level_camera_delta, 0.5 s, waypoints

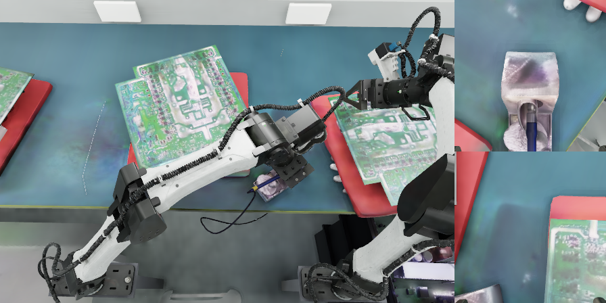R 334 616 443, -44 78 45, 90 35 28, 82. L 149 670 290, 34 91 22, 57 -1 -82, 91. Camera 820, 0 90 43, 100 0 0

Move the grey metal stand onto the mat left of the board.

R500499501501500500499 L522607515500500501501
